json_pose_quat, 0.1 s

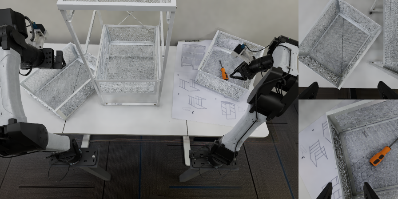R 368 -418 162, 28 46 -84, 75 -66 -11, 49. L 278 360 302, 46 1 -89, 3 -100 1, 95. Camera -166 -11 828, 50 -1 -87, 2 -100 2
{"right": {"position": [0.368, -0.418, 0.162], "rotation": [0.163, -0.881, -0.381, -0.228], "gripper": 0.049}, "left": {"position": [0.278, 0.360, 0.302], "rotation": [0.000, -0.972, -0.016, -0.236], "gripper": 0.095}}

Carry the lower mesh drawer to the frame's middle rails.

{"right": {"position": [0.358, -0.405, 0.163], "rotation": [0.176, -0.832, -0.445, -0.281], "gripper": 0.050}, "left": {"position": [0.277, 0.360, 0.303]}}
